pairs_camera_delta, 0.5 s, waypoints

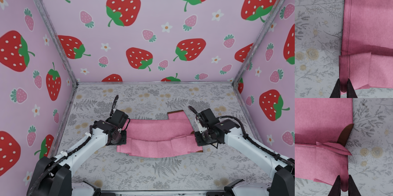R 266 211 858, -4 38 92, 98 -15 11, 12. L -148 213 865, -1 37 93, 100 -1 2, 11. Camera 909, 0 -63 -77

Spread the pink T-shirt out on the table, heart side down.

R: position x=+3 y=-37 z=+16 rotation rx=-27.7 ry=-1.9 rz=-1.1 grip=-12 | L: position x=-4 y=-36 z=+17 rotation rx=-28.2 ry=+1.2 rz=+1.0 grip=-11
